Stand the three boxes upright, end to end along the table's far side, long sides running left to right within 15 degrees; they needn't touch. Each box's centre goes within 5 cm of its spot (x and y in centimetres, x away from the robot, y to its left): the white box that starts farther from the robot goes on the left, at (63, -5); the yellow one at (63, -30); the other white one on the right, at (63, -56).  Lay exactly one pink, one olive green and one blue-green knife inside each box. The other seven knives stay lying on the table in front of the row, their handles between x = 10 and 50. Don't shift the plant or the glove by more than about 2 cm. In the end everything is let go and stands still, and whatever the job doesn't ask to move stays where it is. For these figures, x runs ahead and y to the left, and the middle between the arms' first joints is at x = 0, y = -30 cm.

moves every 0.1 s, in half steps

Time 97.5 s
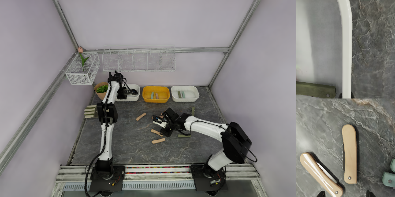C550 R522697340465592518548502588045 L450699415513598515502515401005

R504474518515504499500 L501494504
R504474518515504499500 L501494504
R504474518515504501500 L501494504
R504474518513506500500 L501494504
R504474518513506500500 L501494504
R504474518515504499500 L501494504
R504474518515504499500 L501494504
R504474518515504499500 L501494504
R497484520515504501500 L501502504
R490494520513502502500 L502508506500500500496
R477516523513498502500 L502520506
R466540525511494500500 L500526506
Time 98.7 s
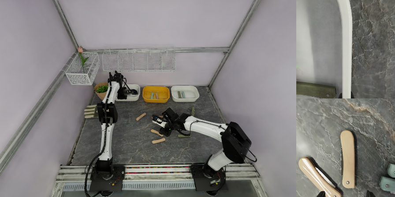C550 R520697342463591520548500588045 L450700416513598516502516401005

R462562524508492497500 L501538504496500501496
R462572524508492497500 L501544504
R465560526509494501500 L501538504
R465548527511494502500 L501536504
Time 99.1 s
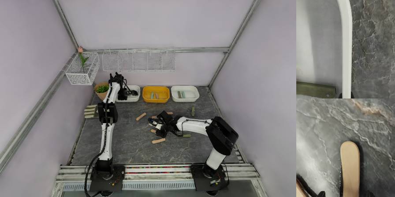C550 R516708343465592518545500589045 L450703417513598515501515401005

R470534524510496503500 L501530502
R475526520510496503500 L501520502
R481512518510498503500 L501516502
R485504516510498503500 L499516498
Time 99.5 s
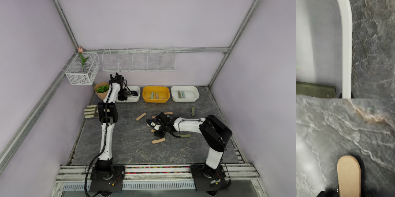C550 R513714345464591518544499590045 L450705417513598516501516401005

R491502512507498502500 L501516497
R495502508 L501516496
R496502508 L501512496
R496502508 L501512496
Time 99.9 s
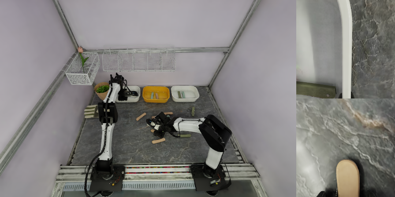C550 R513714346463591519543498590045 L450706417513598515501515401005

R498502505 L501512496
R496502506 L501512497
R498502505 L501510497
R496502506 L501510497
R498502505 L499510498
R498502505 L501510497
R498502505 L501510497
R498502505 L501510497
R498502505 L499510498
R498502505 L501510497
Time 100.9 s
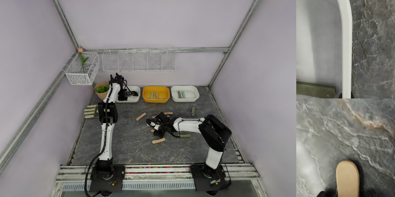C550 R512714346463591520543498590045 L450706417513598515501515401005

R499502504 L501508497
R499502504 L499510498
R501502504 L499510498
R501502504 L499510498
L501510497
L499510498
L499510498
L499508498
L501508497
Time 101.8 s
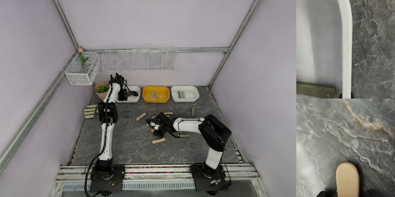C550 R512714346462590520543497590045 L450706417513598515501515401005

L499508498
L501510497
R501502502499502498460 L499508498498500501526
R501502502499500498460 L499510498498500501526
